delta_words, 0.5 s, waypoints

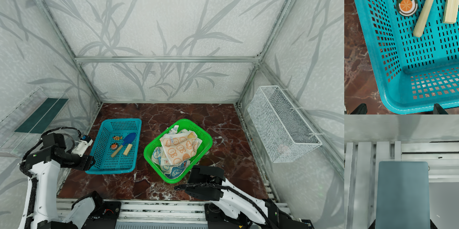R 439 770 14, 58 82 -2, -4 0 -100, 42. L -432 656 259, 1 94 35, 98 6 -20, 65. Camera 820, -2 77 64, 100 2 0

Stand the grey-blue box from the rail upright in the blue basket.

R right 0 close 9 L left 10 down 5 near 22 tipaway 1 ccw 11 tipright 3 open 1
